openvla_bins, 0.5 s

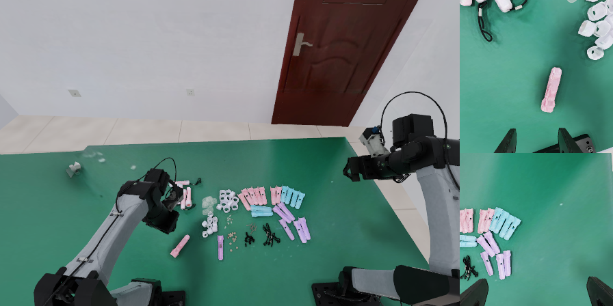R 405 57 627, -3 23 97, 100 -4 4, 92. L -211 252 698, 7 63 77, 92 25 -29, 40. Camera 807, 0 -68 -73

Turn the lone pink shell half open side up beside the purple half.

128 128 128 128 128 128 255 144 158 144 111 138 147 110
